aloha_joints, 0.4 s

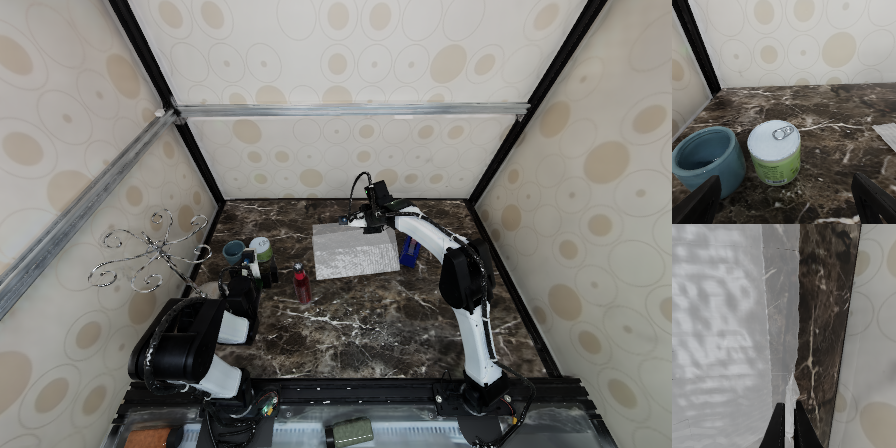R joints 26 131 114 -36 -3 -75, 526 -39 112, 52 31 -80, 82 10 57, 8. L joints -3 92 12 70 -6 3, 365 310 106, 98 7 -18, 6 -100 -7, 95. Camera -57 62 796, 64 -1 -77, -1 -100 1
[-0.054, 1.607, 0.202, 1.223, -0.106, 0.058, 1.00, 0.447, 2.283, 1.991, -0.637, -0.056, -1.301, 0.09]

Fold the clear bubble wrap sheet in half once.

[-0.054, 1.607, 0.202, 1.223, -0.106, 0.058, 1.00, 0.442, 2.321, 1.992, -0.564, -0.058, -1.332, 0.00]
